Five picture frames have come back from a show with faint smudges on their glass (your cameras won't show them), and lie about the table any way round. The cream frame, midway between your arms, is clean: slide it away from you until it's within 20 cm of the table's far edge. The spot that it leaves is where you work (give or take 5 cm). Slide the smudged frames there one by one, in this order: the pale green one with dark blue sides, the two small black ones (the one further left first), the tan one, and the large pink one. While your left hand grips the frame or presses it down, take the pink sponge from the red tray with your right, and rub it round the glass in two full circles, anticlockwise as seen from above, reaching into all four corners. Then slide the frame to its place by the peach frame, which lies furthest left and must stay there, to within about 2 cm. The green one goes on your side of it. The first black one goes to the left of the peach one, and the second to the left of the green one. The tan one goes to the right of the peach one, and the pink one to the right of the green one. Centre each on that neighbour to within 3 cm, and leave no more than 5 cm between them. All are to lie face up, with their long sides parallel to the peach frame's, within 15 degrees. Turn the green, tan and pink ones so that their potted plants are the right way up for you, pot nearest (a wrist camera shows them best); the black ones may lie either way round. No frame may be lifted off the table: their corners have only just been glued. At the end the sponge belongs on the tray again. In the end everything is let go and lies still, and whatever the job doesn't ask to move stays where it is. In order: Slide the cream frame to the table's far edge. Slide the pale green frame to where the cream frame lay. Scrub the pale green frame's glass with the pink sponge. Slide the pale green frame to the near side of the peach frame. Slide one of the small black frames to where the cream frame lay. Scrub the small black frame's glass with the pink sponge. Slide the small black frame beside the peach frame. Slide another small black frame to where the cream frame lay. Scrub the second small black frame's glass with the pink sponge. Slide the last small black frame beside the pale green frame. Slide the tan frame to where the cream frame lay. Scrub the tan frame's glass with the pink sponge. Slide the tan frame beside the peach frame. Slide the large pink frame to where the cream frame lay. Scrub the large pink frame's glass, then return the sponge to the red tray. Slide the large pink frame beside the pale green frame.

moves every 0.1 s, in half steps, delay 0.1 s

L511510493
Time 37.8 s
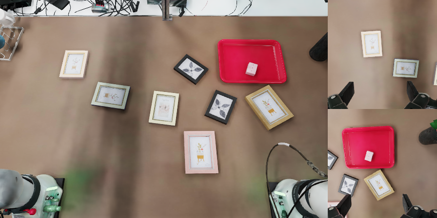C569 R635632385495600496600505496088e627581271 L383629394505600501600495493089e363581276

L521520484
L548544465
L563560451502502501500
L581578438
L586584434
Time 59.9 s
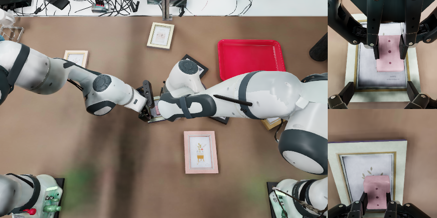C569 R492739339472596495518500402035e576604279 L478743341542591508518500402089e383605305

R549504503 L494516494
R524504518 L494516494
R506504538 L494516494
R495504545 L494516494
R494504543 L494516494
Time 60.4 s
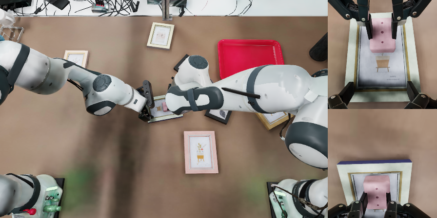C569 R498739345472596495518500402035e579603281 L478743341542591508518500402089e383605305

R479504516 L494516494
R463504500 L494516494
R446504490 L494516494
R441504487 L494516494
R450506490 L494516494
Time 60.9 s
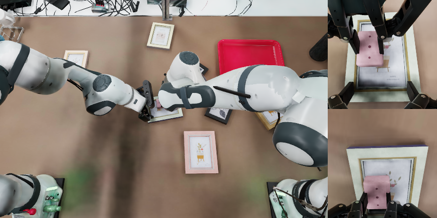C569 R489739347472596495518500402035e576607282 L478743341542591508518500402089e383605305

R463504492 L494516494
R486504476 L494516494
R502504457 L494516494
R514504448 L494516494
R514504448 L494516494
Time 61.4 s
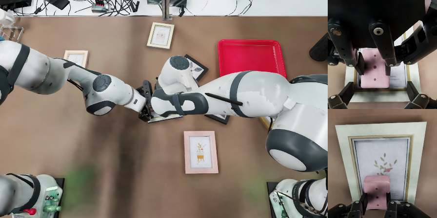C569 R483739342472596496518501402035e573609280 L478743341542591508518500402089e383605305

R530504476 L494516494
R547504495 L494516494
R563502506 L494516494
R569502508 L494516494
R560504504 L494516494
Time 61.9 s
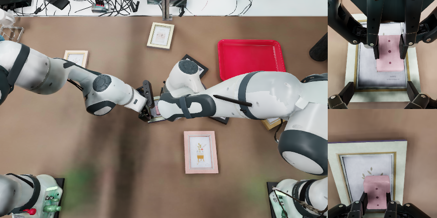C569 R492739339472596495518500402035e576604279 L478743341542590508518500402089e383605305

R549504503 L494516494
R518504522 L494516494
R495504541 L494516494
R488504532 L494516494
R497504512 L494516494
